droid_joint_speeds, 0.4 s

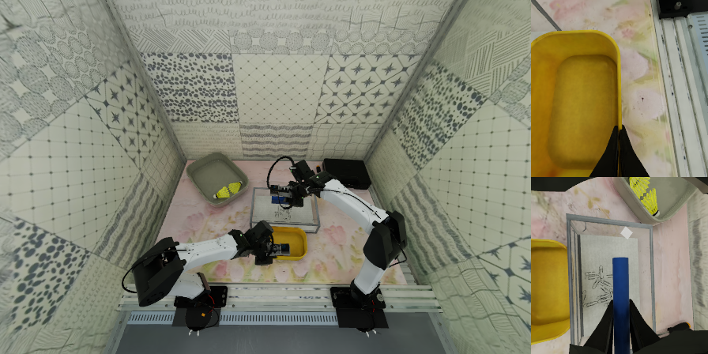R joints 34 102 92 -52 -11 -54, 350 -34 170, 25 42 -87, 97 -5 25, 19. L joints -55 80 39 -19 19 34, 138 17 56, 0 -58 -82, -100 5 -3, 4. Camera -101 56 872, 64 0 -77, 1 -100 0

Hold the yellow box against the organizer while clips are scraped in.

[0.15, -0.25, -0.28, -0.01, 0.00, 0.16, 1.00, 0.00, 0.00, 0.00, 0.00, 0.00, 0.00, 1.00]
